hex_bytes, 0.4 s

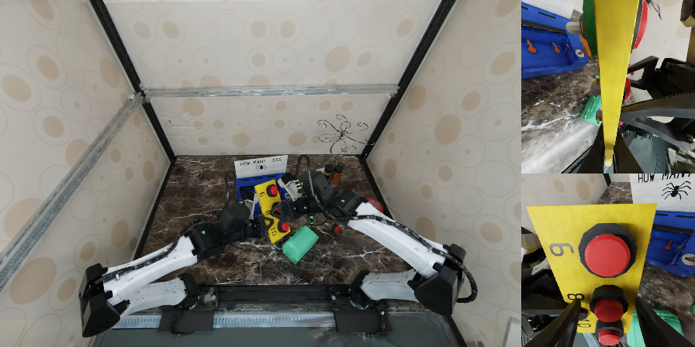R 60 626 370, -68 67 29, 68 42 60, 71. L 25 641 327, 73 50 47, 67 -68 -31, 8. Camera 883, -1 76 65, 100 1 0

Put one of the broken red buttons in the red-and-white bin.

8017FB8008008008003A7800800800800800800FFF
